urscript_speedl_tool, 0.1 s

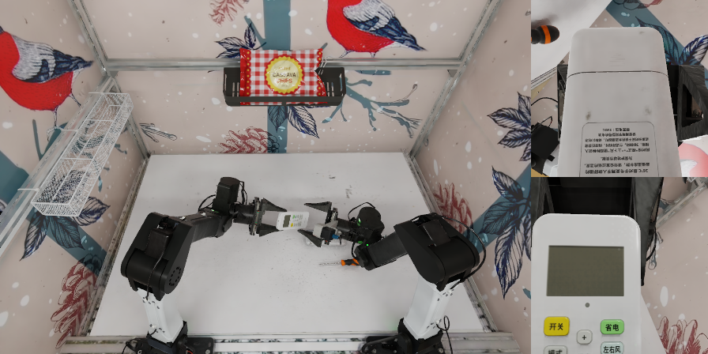R 121 742 459, -94 1 33, 22 -72 65, 81. L 48 733 448, 98 20 -4, 17 -73 67, 54. Camera 885, 0 77 64, 100 0 0

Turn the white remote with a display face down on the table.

speedl(in_tool([0.004, 0.007, -0.035, -0.02, 0.00, 0.09]), a=5) # right
rq_move(30) # right
speedl(in_tool([0.000, 0.000, 0.000, 0.00, 0.00, 0.00]), a=5) # left
rq_move(139) # left
